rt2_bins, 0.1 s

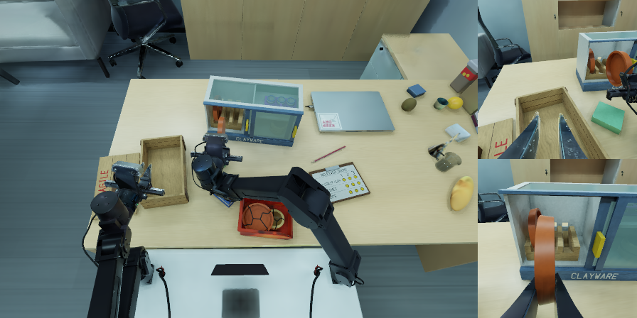R 409 77 136, 98 -12 -15, -12 -99 1, 15. L 266 292 193, 97 -17 -16, -17 -98 0, 18. Camera -113 30 866, 52 -2 -85, 0 -100 2

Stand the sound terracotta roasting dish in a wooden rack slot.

0 128 128 128 128 128 128 255 128 128 128 128 128 128 199
